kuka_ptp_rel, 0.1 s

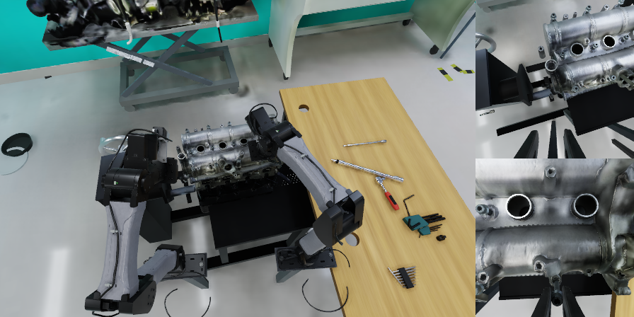R joints 27 87 89 -69 9 17, 317 -95 231, 40 4 -91, 13 -99 2, 12. L joints -9 61 89 -80 0 -1, 231 199 328, 59 -8 -80, -13 -99 0, 26. Camera -148 4 981, 51 -2 -86, -7 -100 -2

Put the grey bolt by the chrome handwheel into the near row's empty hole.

R: PTP_REL {A1 0.02, A2 -0.11, A3 -1.05, A4 0.80, A5 -0.02, A6 0.02}
R: GRIP(0.0)
L: GRIP(26.7)
